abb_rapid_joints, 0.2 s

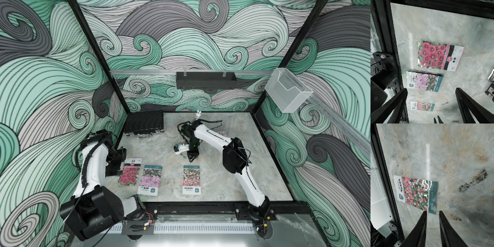R joints 42 139 123 -87 -22 -50, 265 24 64, -40 12 -91, 92 3 -40, 19. L joints 27 76 67 -81 0 -72, 185 397 154, -1 0 -100, 99 14 -1, 87. Camera -55 60 795, 64 0 -77, 0 -100 0
T_ROB_R: MoveAbsJ [41.8,138.6,123.0,-87.4,-22.1,-50.0], vmax, fine, tool0;
T_ROB_R: g_MoveTo 19.3;
T_ROB_L: MoveAbsJ [27.2,75.6,66.7,-81.5,0.0,-71.7], vmax, fine, tool0;
T_ROB_L: g_MoveTo 86.7;

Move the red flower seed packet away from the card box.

T_ROB_R: MoveAbsJ [38.1,130.9,115.6,-86.5,-16.7,-40.3], vmax, fine, tool0;
T_ROB_R: g_MoveTo 33.5;
T_ROB_L: g_MoveTo 87.4;
